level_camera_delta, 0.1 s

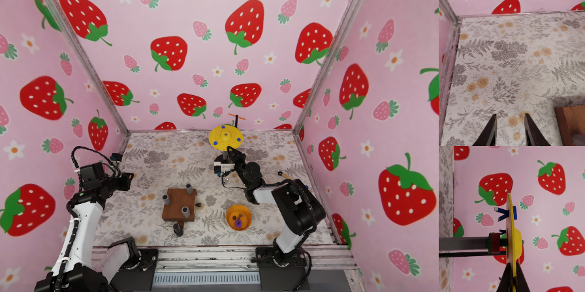R 43 666 536, -44 -11 89, 1 -99 -11, 5. L -407 694 410, 6 66 74, 100 0 -8, 31. Camera 898, -1 77 64, 100 1 0

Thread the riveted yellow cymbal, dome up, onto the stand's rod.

R499507499500500501495 L500500500500500500501
